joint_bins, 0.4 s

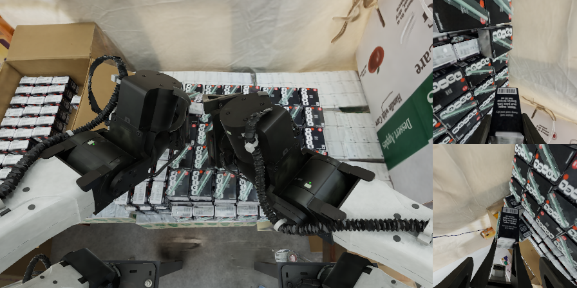R joints 46 69 40 0 13 110, 287 18 260, 75 46 -47, -51 -5 -86, 73. L joints -32 69 41 -10 -16 -106, 327 78 234, 79 -17 -59, 59 -7 80, 33. Camera 53 1 631, 43 1 -90, 1 -100 -1

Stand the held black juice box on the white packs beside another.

128 128 128 128 127 128 200 128 126 127 132 126 129 75
